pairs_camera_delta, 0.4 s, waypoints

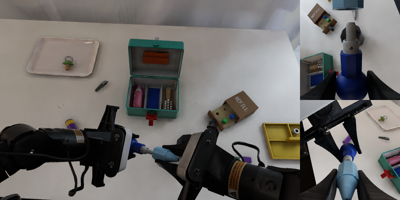R 31 112 431, -75 -8 66, 47 -76 45, 25. L -44 104 498, 66 16 74, -18 98 -4, 37. Camera 693, 1 -50 -87

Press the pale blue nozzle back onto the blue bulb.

R: position x=-11 y=+4 z=+15 rotation rx=+0.4 ry=+1.9 rz=-0.5 grip=-25 | L: position x=-1 y=+0 z=+0 rotation rx=+0.6 ry=+0.4 rz=-0.3 grip=-37
